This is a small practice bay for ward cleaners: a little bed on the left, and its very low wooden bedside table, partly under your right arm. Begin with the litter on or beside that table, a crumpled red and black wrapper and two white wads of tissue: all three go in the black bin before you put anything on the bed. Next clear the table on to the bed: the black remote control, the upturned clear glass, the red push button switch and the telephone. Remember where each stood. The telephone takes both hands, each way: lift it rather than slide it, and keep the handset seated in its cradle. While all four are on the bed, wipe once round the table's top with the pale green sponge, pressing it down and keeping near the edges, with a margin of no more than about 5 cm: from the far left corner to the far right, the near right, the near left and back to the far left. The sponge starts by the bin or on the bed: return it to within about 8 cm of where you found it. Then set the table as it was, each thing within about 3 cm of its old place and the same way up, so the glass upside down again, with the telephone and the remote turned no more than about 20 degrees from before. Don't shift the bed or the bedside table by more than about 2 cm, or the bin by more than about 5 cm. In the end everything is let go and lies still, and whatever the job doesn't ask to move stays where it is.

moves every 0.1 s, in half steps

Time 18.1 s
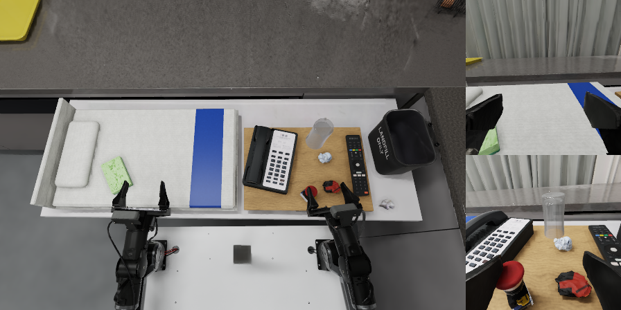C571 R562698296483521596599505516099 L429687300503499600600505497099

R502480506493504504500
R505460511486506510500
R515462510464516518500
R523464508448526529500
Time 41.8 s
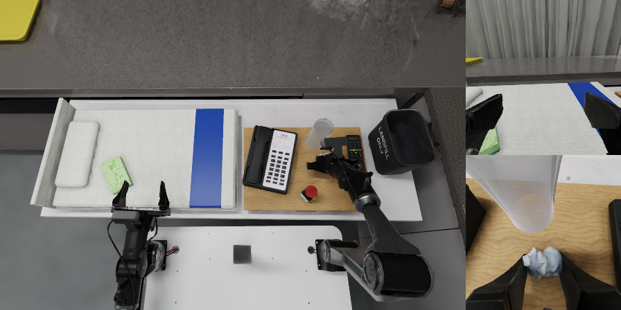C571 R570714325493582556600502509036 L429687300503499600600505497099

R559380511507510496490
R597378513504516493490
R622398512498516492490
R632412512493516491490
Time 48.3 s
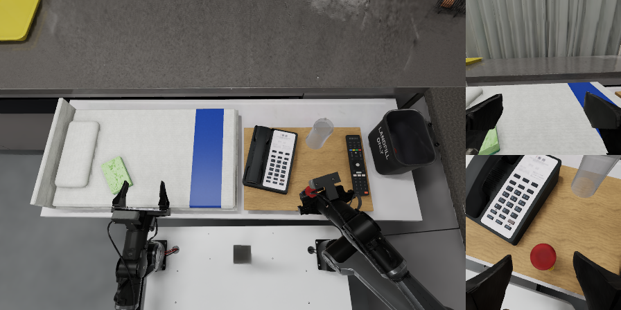C571 R552696292480582554594502533074 L429687300503499600600505497099

R492562515
R492534510
R493514506
R496502501503500503460
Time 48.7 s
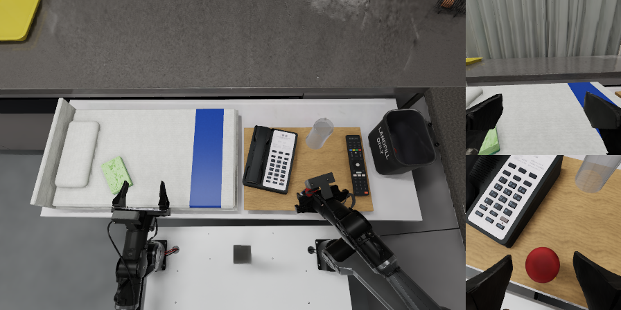C571 R552704294480582554594501533067 L429687300503499600600505497099

R496500499501500504460
R498500499501500502460
R496496499501500502460
R498496499501500502464
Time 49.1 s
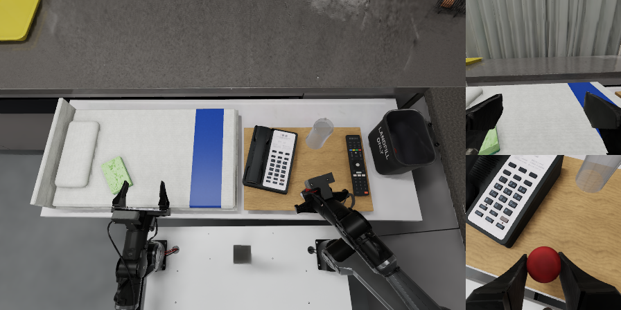C571 R552705294480582554594501533036 L429687300503499600600505497099

R498496499501500502465
R498498499501500502465
hold
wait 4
R492456508502498501490
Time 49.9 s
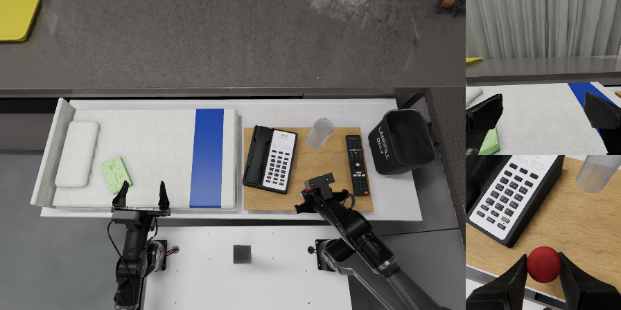C571 R551704294479581554594502533036 L429687300503499600600505497099

R484414519
R453388548500492500490
R424390571495484497490
R404406587491480496490
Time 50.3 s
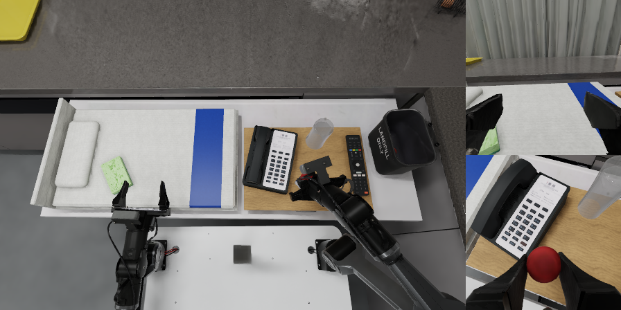C571 R543687302476582553593503537036 L429687300503499600600505497099

R394416591490478494490
R391424592493478496490
R391428592495478495490
R391432592499480498490
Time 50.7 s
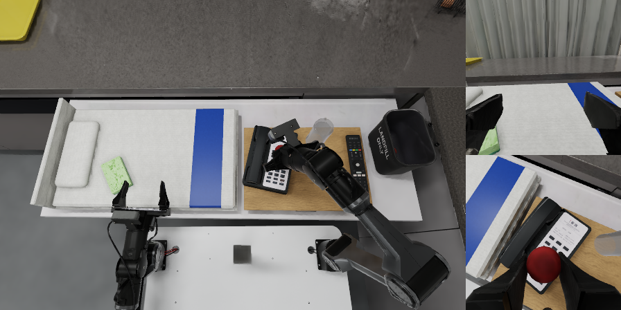C571 R527678317474585545589503546036 L429687300503499600600505497099

R388436591500480500490
R388446591505482503490
R390450590508482506490
R391460592513482509490
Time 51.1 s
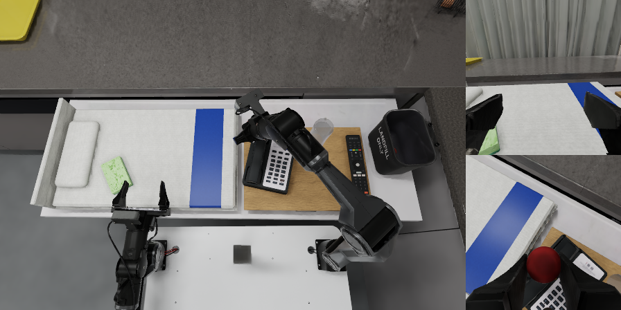C571 R504673337470586542584503555036 L429687300503499600600505497099

R393464594518482512490
R395466595523482516490
R397462595528484519490
R413482578526486520490
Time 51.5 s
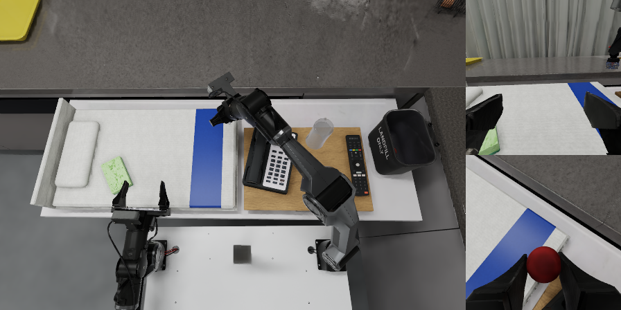C571 R486680355464583543579502561036 L429687300503499600600505497099

R430502563524488520490
R460500534521492517490
R480482516519494516490
R495458504516498514490
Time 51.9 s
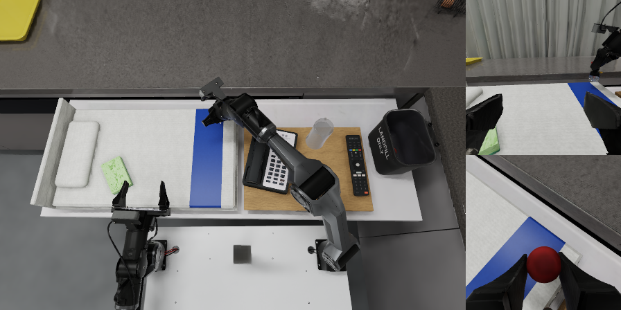C571 R479694361461581544577502564036 L429687300503499600600505497099

R498438501516498514490
R499428498516498514490
R501426498516498512490
R501410498516498514540
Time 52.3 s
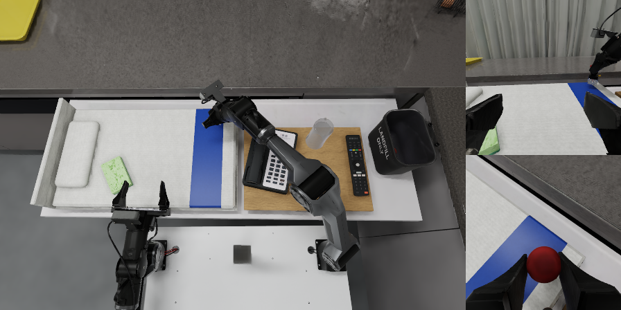C571 R479697362461580545577502564036 L429687300503499600600505497099

R500394500519498516540
R500394500516498514533
R502396499516498514513
R503404495516498512500
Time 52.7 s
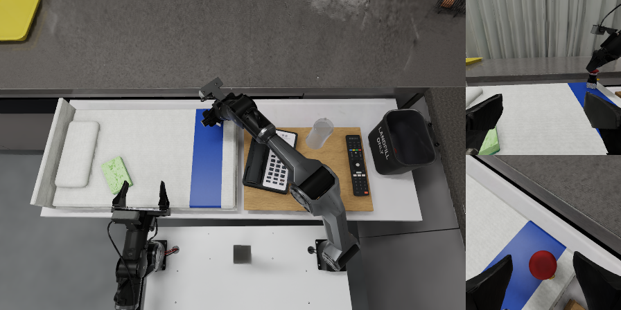C571 R478694363459579546576502565074 L429687300503499600600505497099

R506416492513498511500
R506416492513500511500
R506416492513500511500
R504424493511500511500
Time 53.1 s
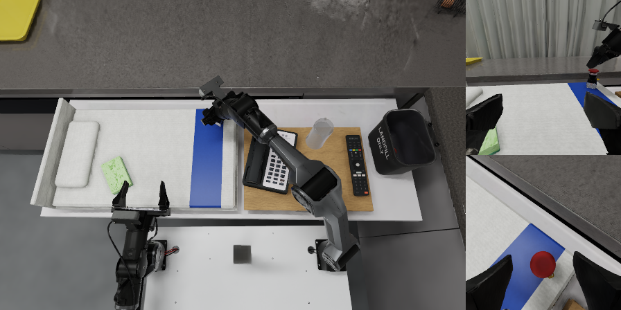C571 R478690362458577548576502565074 L429687300503499600600505497099

R505440495508500508500
R501466498505500505500
R500486500
hold
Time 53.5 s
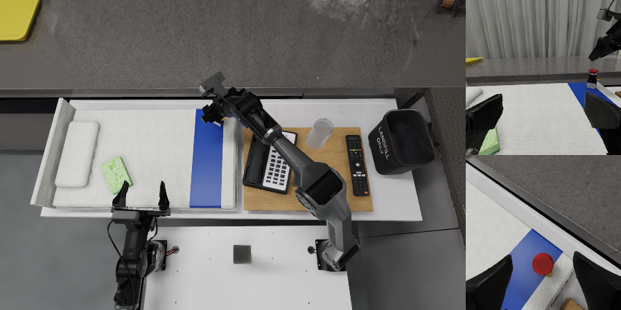C571 R479684362456574550576502565074 L429687300503499600600505497099

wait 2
R533486493500506500500
R566476484500512500500
R609482474497520497500
R639494478494528493500
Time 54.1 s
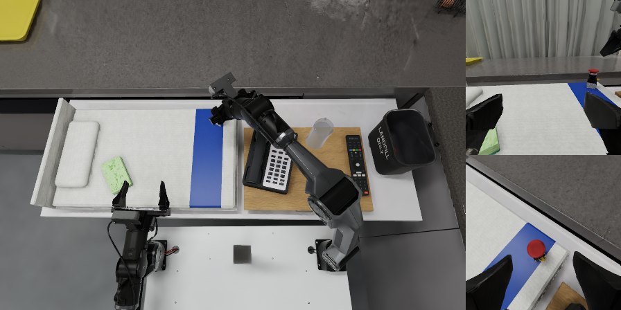C571 R489679357459575552579502561074 L429687300503499600600505497099

R656508478494534493500
R660514477494536493500
R659514473496536495509
R656512472499536496509
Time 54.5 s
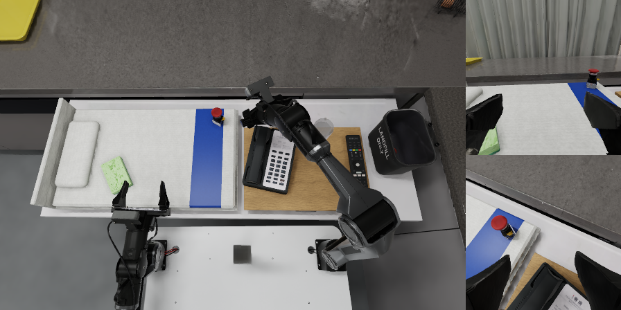C571 R511677352469576557588501547079 L429687300503499600600505497099

R656514472501538496511
R656518470503538495507
R657528469503540497508
R657534467503542497506
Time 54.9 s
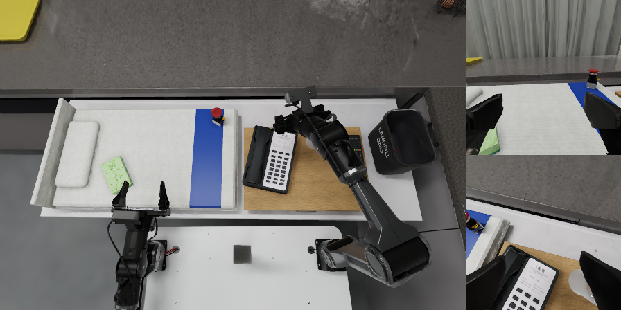C571 R537674345481573565596500528091 L429687300503499600600505497099

R651546467502544499500
R645556469502546501500
R606572485501534502500
R568584504496522501500
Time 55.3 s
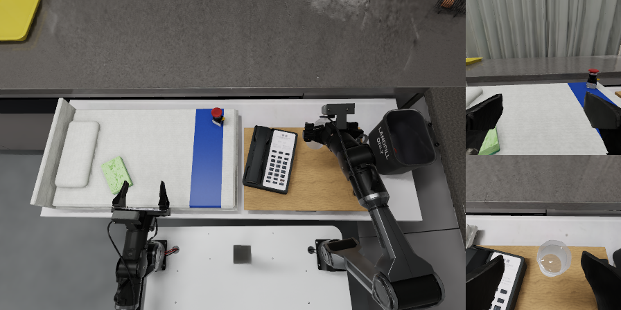C571 R561678338496569572600502503095 L429687300503499600600505497099

R533572514494512500500
R516554514493506498500
R510544514491504496500
R508542512491502496500
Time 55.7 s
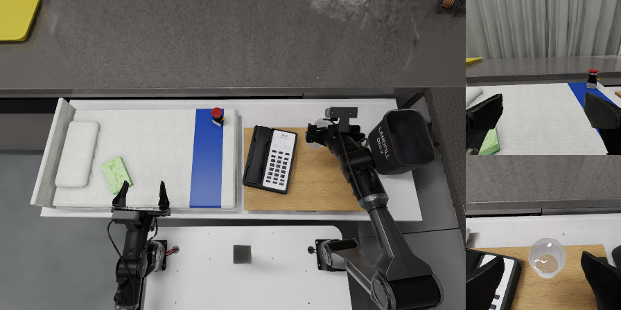C571 R563680339498568574600503501095 L429687300503499600600505497099

R507542511489502497500
R507542511489502497500
R507538509491502496500
R504526505493500498500
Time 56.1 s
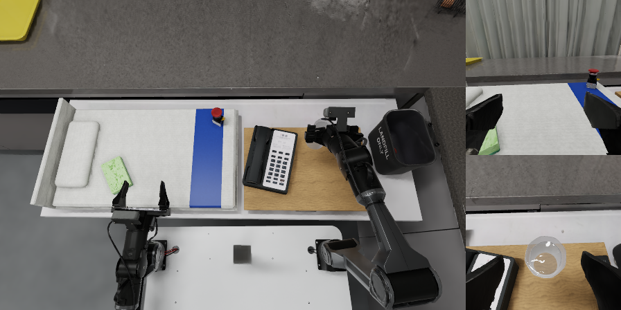C571 R563684339499570571600502500095 L429687300503499600600505497099

R503512503
hold
hold
hold
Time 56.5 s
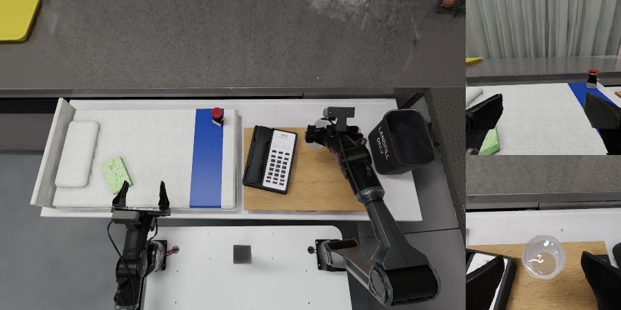C571 R564686340499571570600501500095 L429687300503499600600505497099

hold
hold
hold
hold
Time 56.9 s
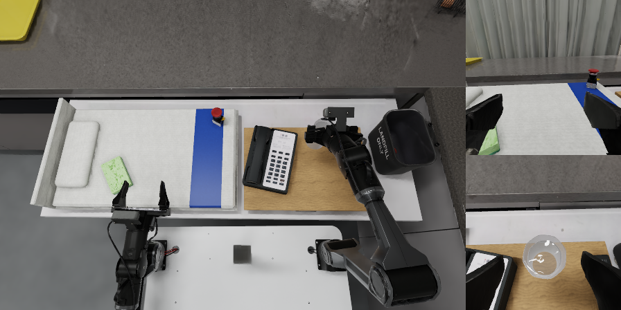C571 R564686340499571570600501500095 L429687300503499600600505497099

R500528508
R499558519
R500570521
R501566518
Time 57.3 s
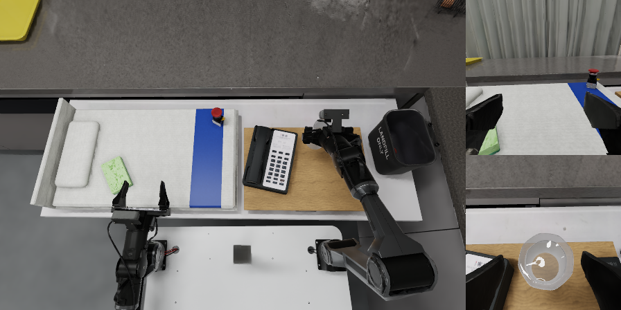C571 R564694342499571570600501501095 L429687300503499600600505497099

R503538510
R501516504
R502504499502502501460
R501502498502502499460
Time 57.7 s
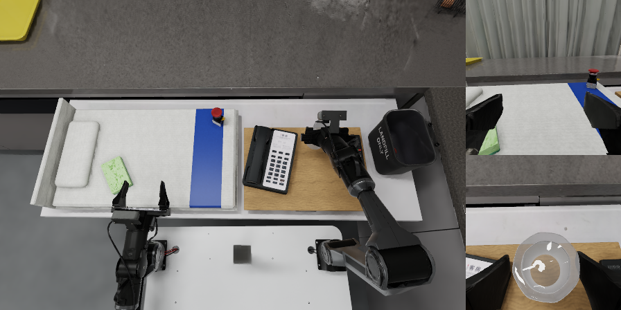C571 R564697344499571571600501500071 L429687300503499600600505497099

R501502498500502500460
R501502496500502500460
R499504496500500500460
R499502496500500500460
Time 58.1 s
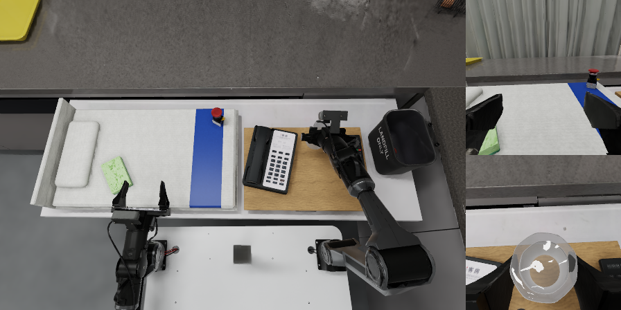C571 R564697344500570571600502499060 L429687300503499600600505497099

R497502497499498498460
R497502497
R499502496
hold
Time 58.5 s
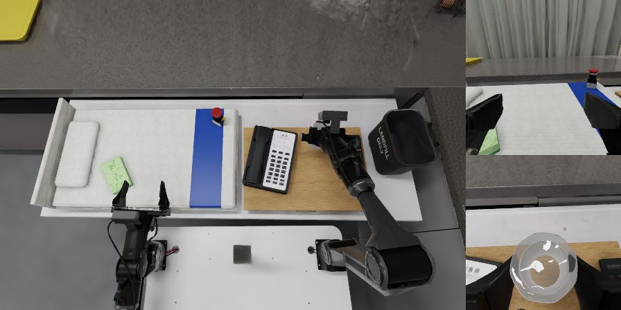C571 R564697344500570571600502499060 L429687300503499600600505497099

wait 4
R494450514508496498490
R487396528516494498490
R457362564529480492490
R426332599543468490490
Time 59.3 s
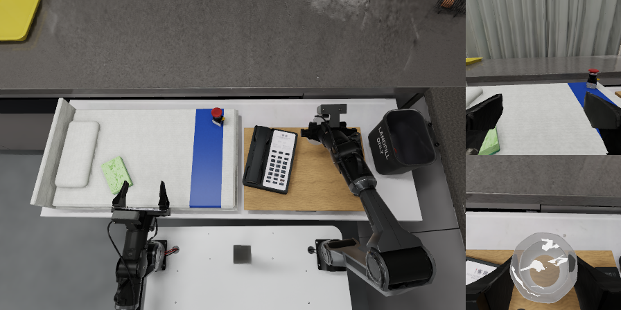C571 R561688348498568573600496506060 L429687300503499600600505497099

R392342604545462492490
R373364595540462495490
R358382570533466506490
R348386552526468512490
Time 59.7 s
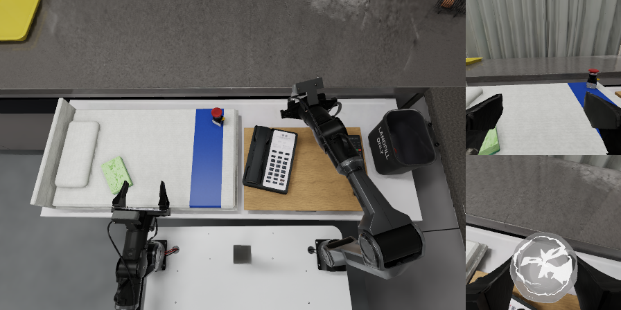C571 R541674361484559579596491526060 L429687300503499600600505497099

R342386537522470519490
R340386527519470524490
R340386521520472526490
R341384517520472528490
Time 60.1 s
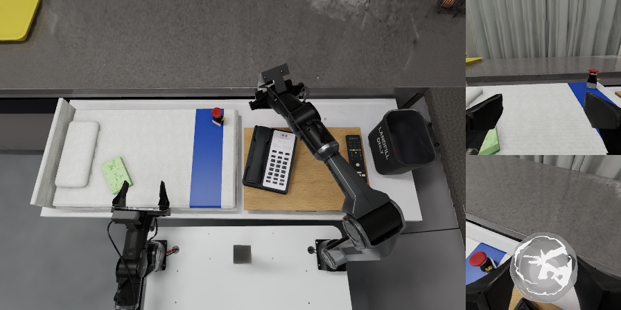C571 R515667366468556576591496541060 L429687300503499600600505497099

R342380512518474528490
R342376508519474530490
R345376503518474528490
R346376497518474528490
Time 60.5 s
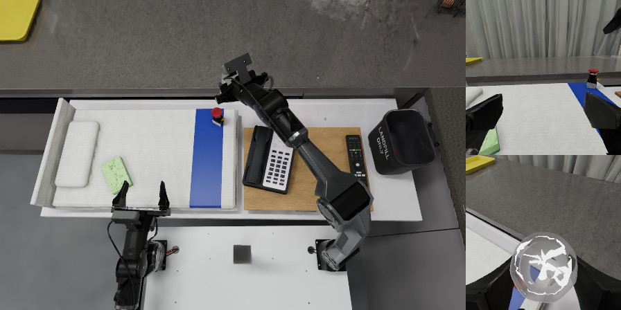C571 R492662368455554571585502553060 L429687300503499600600505497099

R350388489517474524490
R353398480517474522490
R372438465511474511490
R391472451506472500490
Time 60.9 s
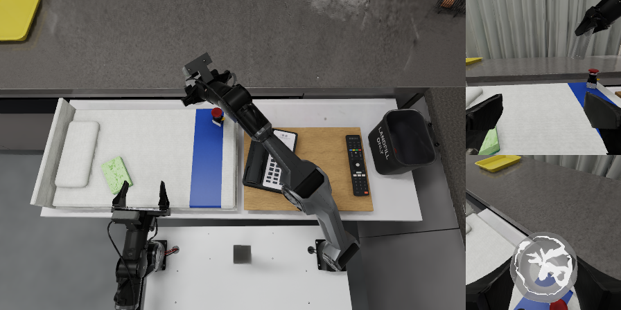C571 R466663368444554563576504565060 L429687300503499600600505497099

R424506457501478496490
R452522468498484494490
R476482482504492505490
R493434491513496517490
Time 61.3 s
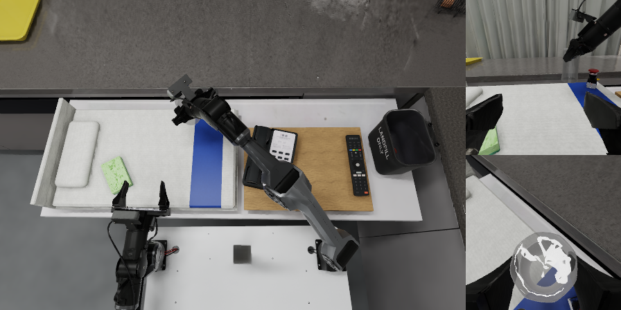C571 R454686362448569549569500573060 L429687300503499600600505497099

R500404494517498522490
R499386496520500528490
R499376498521500530490
R500374500521500530490
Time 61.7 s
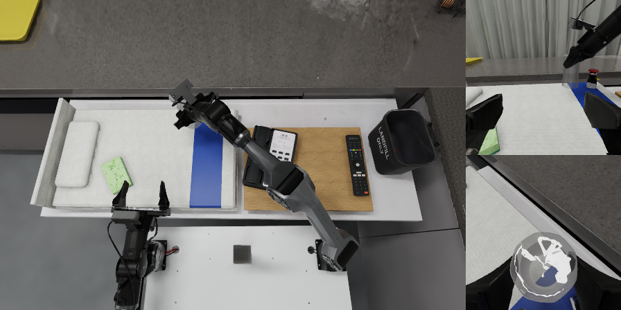C571 R455690361448570549568499573060 L429687300503499600600505497099

R500366500520502528535
R499356502521502530535
R501358502520502528528
R504378499517502524509
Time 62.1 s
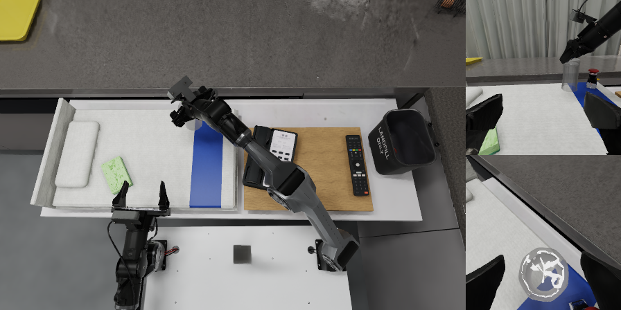C571 R454684362445566551568500574093 L429687300503499600600505497099

R505396496514502521500
R505402496512502520500
R505402496512502520500
R505402496512502520500
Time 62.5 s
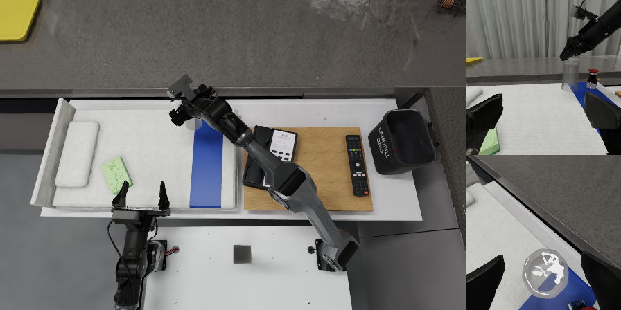C571 R454681362444564552568500574094 L429687300503499600600505497099

R505416496511502518500
R501440498508500512500
R500470500502500508500
hold
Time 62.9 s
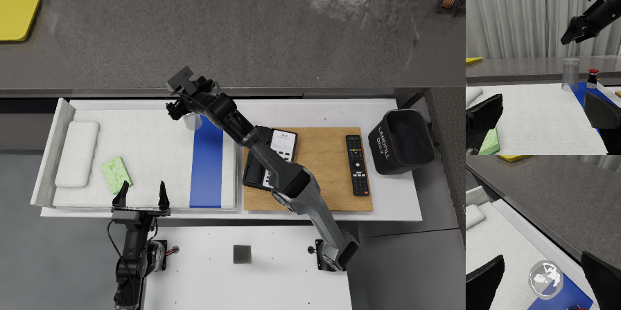C571 R454669362439557556568501573094 L429687300503499600600505497099

R501514502
R501516504
R501516504
R501512502
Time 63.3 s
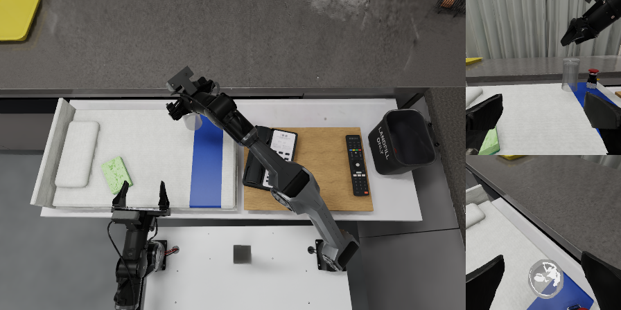C571 R454671362440558555568501573094 L429687300503499600600505497099

R500504500
hold
hold
R538496486490502494500
R574494474480504489500
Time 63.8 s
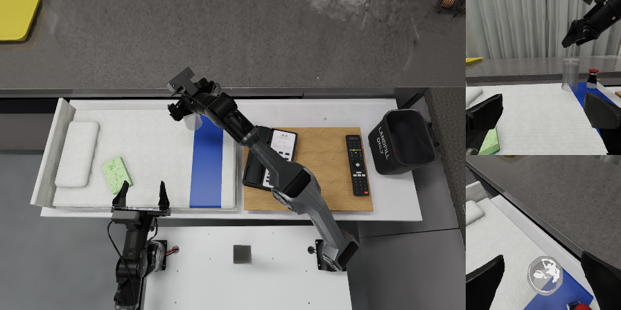C571 R455672362440559554568502573094 L429687300503499600600505497099

R617510459468506480500
R644524450458508476500
R655540445456508475500
R656552443456508475500
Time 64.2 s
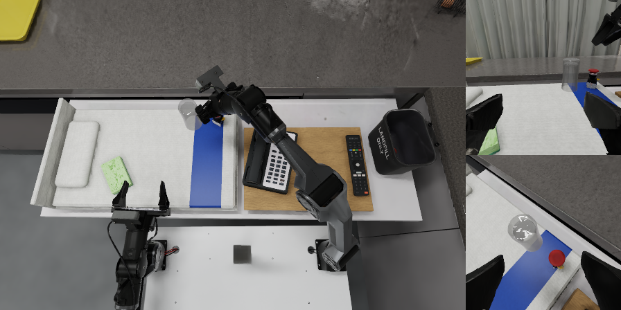C571 R477672355450574544573509568094 L429687300503499600600505497099

R654556441461508478500
R655556437464508483500
R654556435467510486496
R654560433470512488500
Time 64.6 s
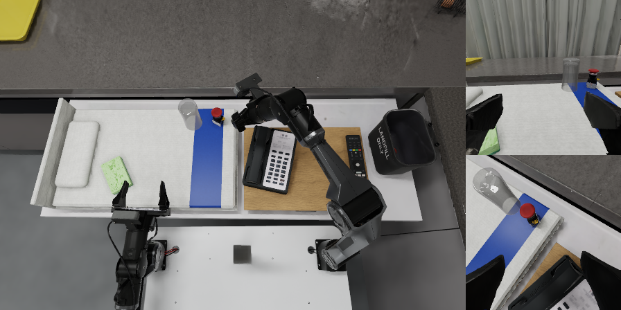C571 R507676346460585534580514559092 L429687300503499600600505497099

R651562431470514490494
R649566430471514491495
R648570428473516493493
R645572425475518492500
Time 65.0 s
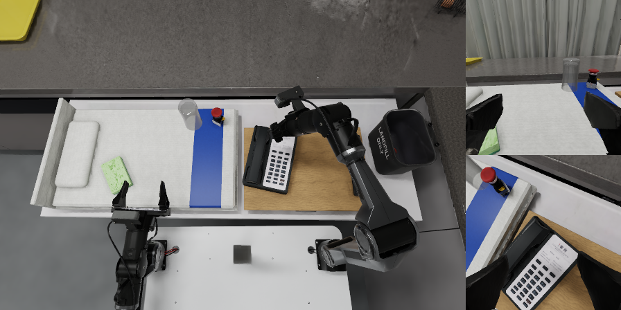C571 R533680336467589532587515548084 L429687300503499600600505497099

R643576425479520493494
R644576429482524495500
R642578428486526495495
R639578426486528495500
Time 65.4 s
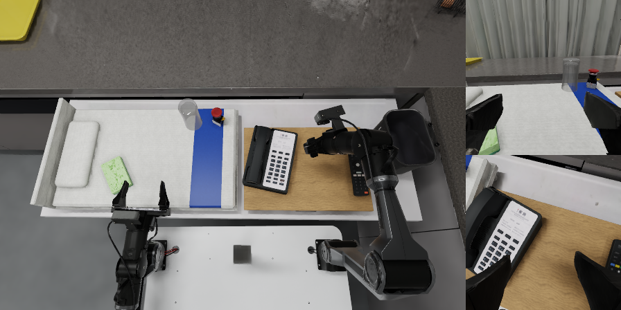C571 R560686325477590538594511532077 L429687300503499600600505497099

R638578427488530495500
R638578429490532494500
R637578431492534494500
R633580432495536495500
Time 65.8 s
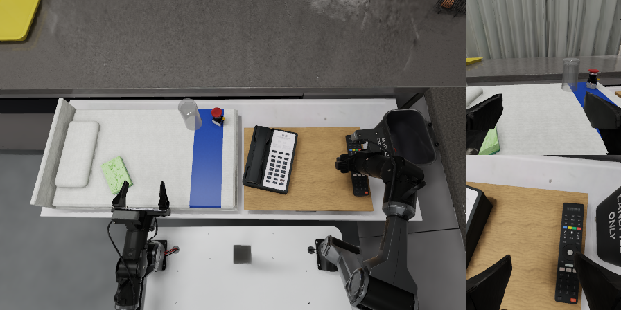C571 R585692315494589546599502511076 L429687300503499600600505497099

R594586451492526500500
R556594468491516505500
R519578485489506511500
R497562490487502514500
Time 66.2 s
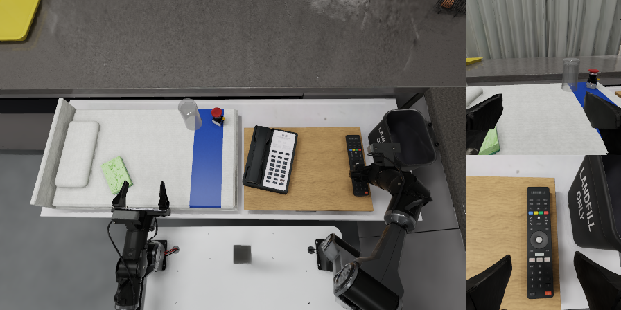C571 R596698310504587549600495500076 L429687300503499600600505497099

R488550493486500516500
R483548492484498517500
R483548492482498519500
R483548492482498519500
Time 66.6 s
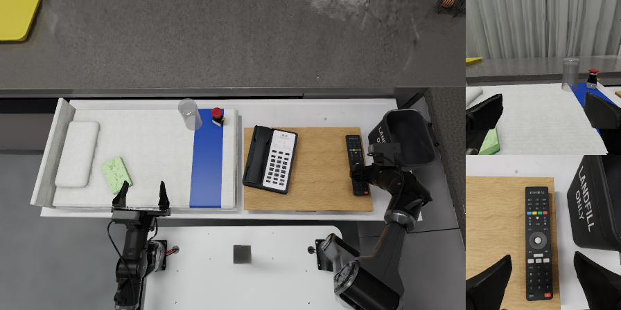C571 R597699310504587550600495499076 L429687300503499600600505497099

R483542492484498517500
R487530491489498511500
R490518494493498506500
R493510498
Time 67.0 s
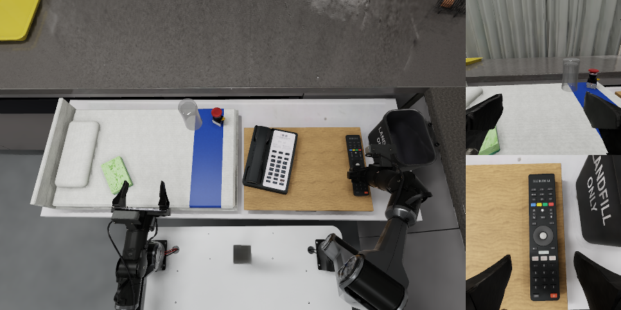C571 R595704309499590544600502500076 L429687300503499600600505497099

R496504499
hold
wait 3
R499524504
R500548508
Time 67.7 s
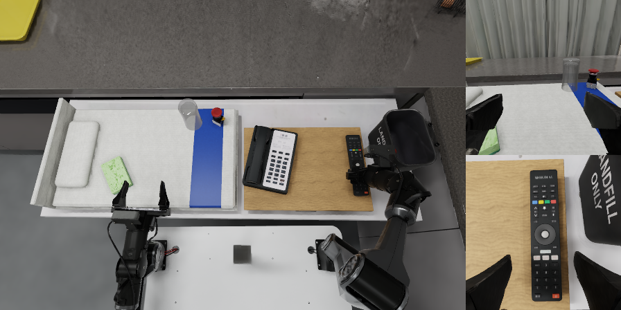C571 R595706309497590543600503500076 L429687300503499600600505497099

R503558512
R506554515
R506538515
R505528511
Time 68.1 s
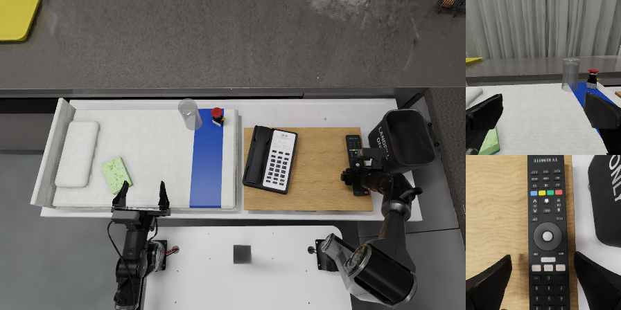C571 R594715311497590543600504500076 L429687300503499600600505497099

R506514507
R505506505
R505500505
R505498503
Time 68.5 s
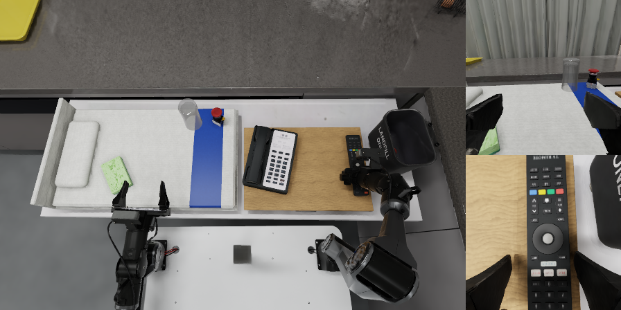C571 R594716311497590543600503500076 L429687300503499600600505497099

R505498503
R504498501
R504498501502500499460
R502498501502500499460
R502498499500500500460
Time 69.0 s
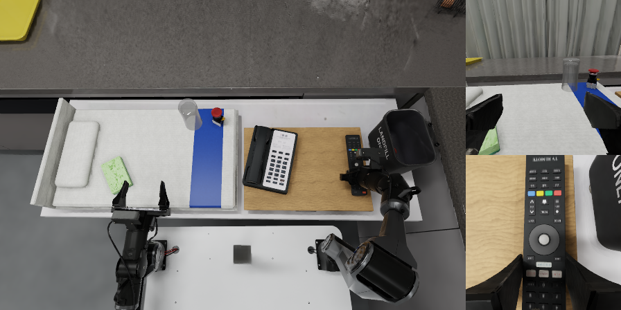C571 R594716312497590544600503501047 L429687300503499600600505497099

R502500499500502500460
R502500499500502500460
R502500499500502500460
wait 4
R494452510503500497490
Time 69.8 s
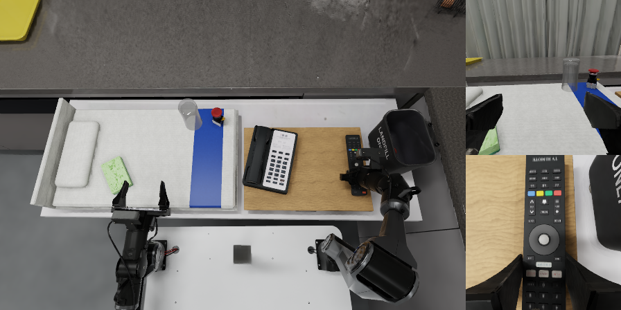C571 R594716311497590544600503500047 L429687300503499600600505497099

R487404520509498495490
R434386524508494498490
R384392524505490503490
R349410517503492510490
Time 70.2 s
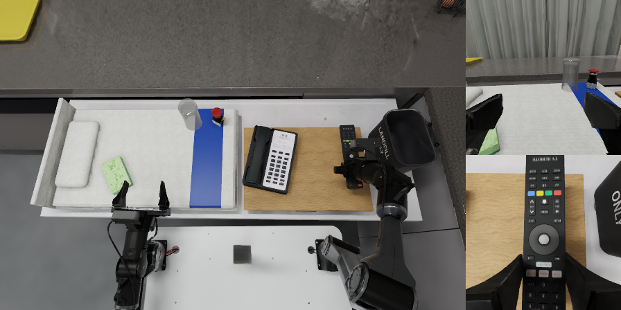C571 R586703315496589545600502504047 L429687300503499600600505497099

R344420514502494514490
R342426514504496513490
R343428516504496513490
R342430514508496512490
